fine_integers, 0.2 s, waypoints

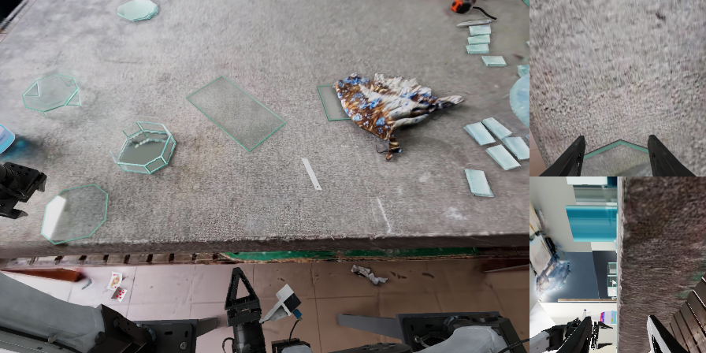R 123 124 1, 98 21 0, 0 -2 -100, 51. L 294 617 34, 6 27 -96, 98 -22 0, 61. Camera 59 73 563, 48 -2 -88, -2 -100 1
12269,12370,146,-13129,10463,-10684,5121,29410,61750,3408,-22988,-18387,-3243,6069

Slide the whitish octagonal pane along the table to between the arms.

12270,12384,145,-13142,10455,-10678,5013,29383,61731,2968,-23022,-18355,-3190,5952
